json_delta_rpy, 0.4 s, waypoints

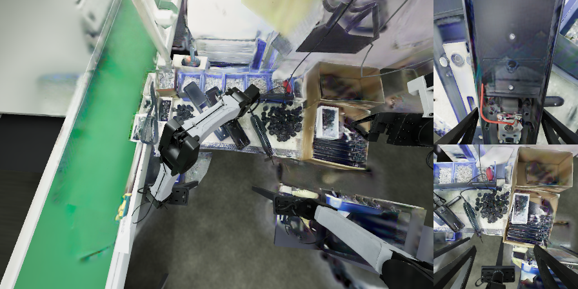R 281 -352 321, 49 1 -87, 1 -100 0, 95. L 417 47 59, 32 22 -92, 59 -81 1, 95. Camera 122 55 642, 23 5 -97, 8 -100 -3

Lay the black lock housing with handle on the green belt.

{"left": {"position": {"x": -0.5, "y": -0.9, "z": 2.5}, "rotation": {"roll": -1.0, "pitch": 0.0, "yaw": 0.0}}}
